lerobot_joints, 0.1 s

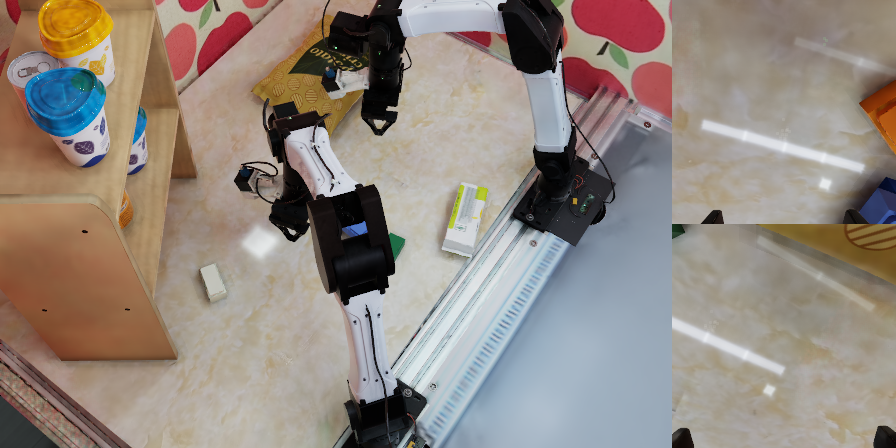R joints 15 111 89 -69 0 -13, 347 -207 85, -2 0 -100, 47 -88 -1, 92. L joints -35 117 97 -70 -3 -51, 323 90 78, 2 7 -100, 27 -96 -6, 62. Camera -135 607 1170, 31 -43 -85, -80 -59 1
{"right_j1.pos": 15.1, "right_j2.pos": 110.8, "right_j3.pos": 89.3, "right_j4.pos": -69.3, "right_j5.pos": -0.4, "right_j6.pos": -13.1, "right_grip.pos": 99, "left_j1.pos": -34.7, "left_j2.pos": 117.1, "left_j3.pos": 96.7, "left_j4.pos": -70.4, "left_j5.pos": -3.5, "left_j6.pos": -51.1, "left_grip.pos": 67}

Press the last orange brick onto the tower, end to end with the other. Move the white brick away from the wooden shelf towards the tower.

{"right_j1.pos": 17.9, "right_j2.pos": 112.0, "right_j3.pos": 90.5, "right_j4.pos": -68.8, "right_j5.pos": -0.6, "right_j6.pos": -12.7, "right_grip.pos": 100, "left_j1.pos": -29.5, "left_j2.pos": 112.9, "left_j3.pos": 91.9, "left_j4.pos": -65.0, "left_j5.pos": -7.3, "left_j6.pos": -59.0, "left_grip.pos": 89}
